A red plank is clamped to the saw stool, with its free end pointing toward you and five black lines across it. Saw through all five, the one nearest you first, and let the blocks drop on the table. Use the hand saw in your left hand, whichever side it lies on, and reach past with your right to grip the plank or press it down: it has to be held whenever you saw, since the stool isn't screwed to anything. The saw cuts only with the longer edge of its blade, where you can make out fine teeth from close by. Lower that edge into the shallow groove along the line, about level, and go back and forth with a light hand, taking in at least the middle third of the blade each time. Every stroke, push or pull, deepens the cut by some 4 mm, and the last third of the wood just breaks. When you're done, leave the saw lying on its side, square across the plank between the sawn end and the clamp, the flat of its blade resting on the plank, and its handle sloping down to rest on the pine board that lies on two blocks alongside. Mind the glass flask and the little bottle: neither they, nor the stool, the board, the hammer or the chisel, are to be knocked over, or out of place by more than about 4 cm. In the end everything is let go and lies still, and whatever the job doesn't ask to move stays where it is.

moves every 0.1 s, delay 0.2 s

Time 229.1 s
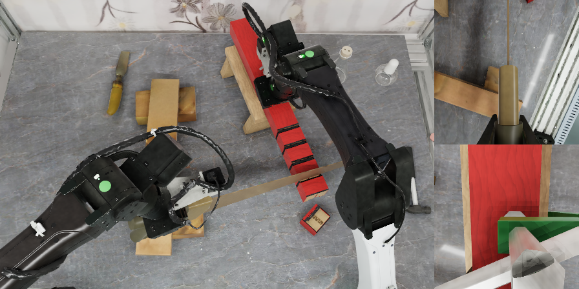C567 R533714372489594533594499534050 L489691298533594510533498406025

R500507500 L564519523501500497490
R500507500 L501513497496501506490
R500507500 L454511478493502513490
R500507500 L410505458490504516490
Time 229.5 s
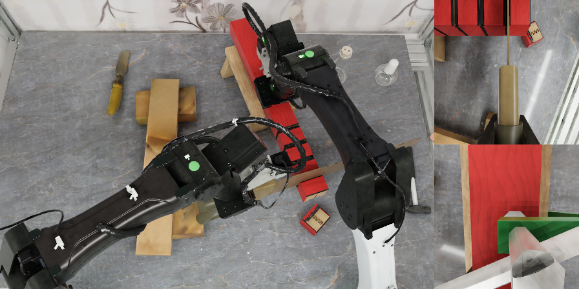C567 R533714372489594533594499534050 L517697308539591512532498405025

R500507500 L378499441487506518490
R501507500 L388493447489504513490
R501507500 L414492458492503507490
R500507500 L472501484496500500490
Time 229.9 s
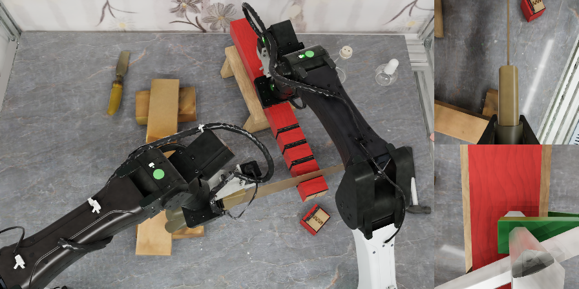C567 R533714372489594533594499534050 L496695301532594509532498405025

R500507500 L513509505499498496490
R500507500 L549518520499497495490
R500507500 L571521529501496494490
R500507500 L581519532502497493490
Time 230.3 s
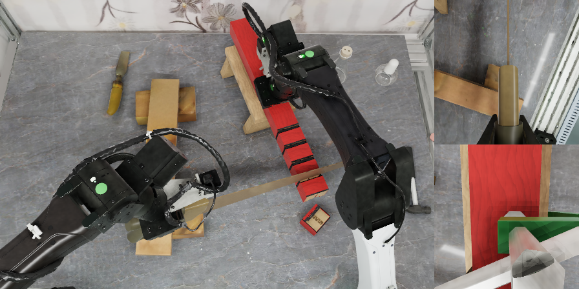C567 R533714372489594533594499534050 L486692298532594510533499406025

R500507500 L581515531503498492490
R500507500 L561510523502499494490
R500507500 L541508515501500497490
R500507500 L515496504499500500490
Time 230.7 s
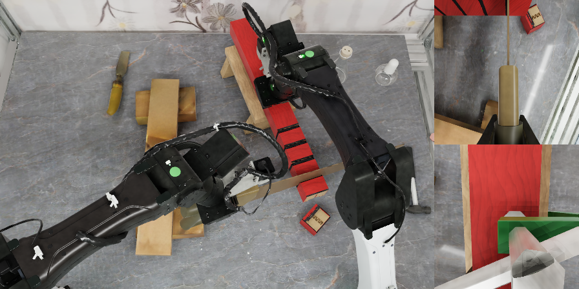C567 R533714372489594533594499534050 L511698306538592511533498405025

R501507500 L499486496497500503490
R500507500 L490473492496500505490
R500507500 L486468490495500507490
R500507500 L488473493495500506490
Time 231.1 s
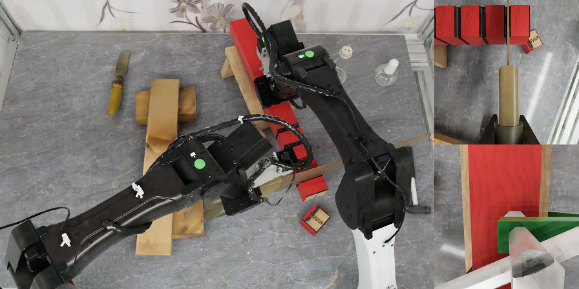C567 R533714372489594533594499534050 L519694309541590513532499405025

R500507500 L490482496495500506490
R500507500 L494497508497503503490
R500507500 L498506520499506500490
R501507500 L493516527499503501490
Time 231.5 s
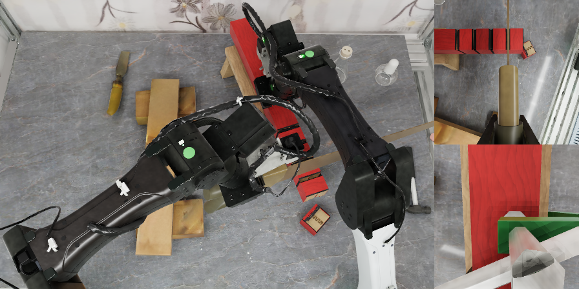C567 R533714372489594533594499534050 L520680310543589514532499405025

R501507500 L489520532498499501490
R500507500 L493516521
R500507500 L498511509
R500507500 L501509500498502500490
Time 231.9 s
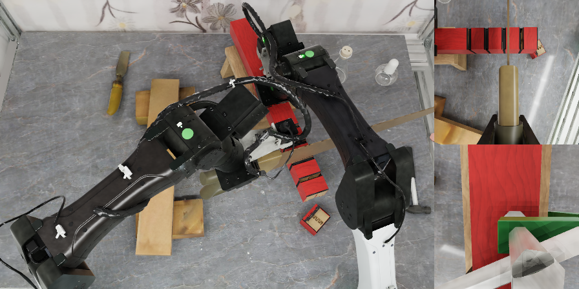C567 R533714372489594533594499534050 L517682318542589515533500406025

R500507500 L501509497497503501490
R500507500 L501510497497502501490
R500507500 L501510496497502501490
R501507500 L500510497497502501490
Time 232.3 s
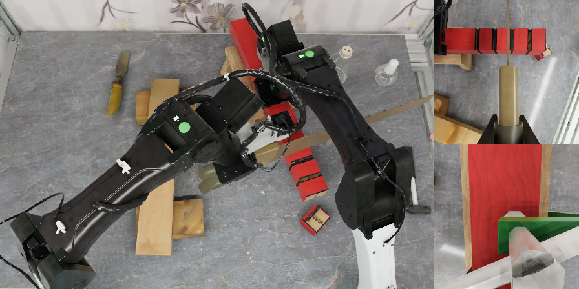C567 R533714372489594533594499534050 L517683320543589516534501406025

R500507500 L500509497497502501490
R500507500 L499508498
R500507500 L499505499
R501507500 L499502499
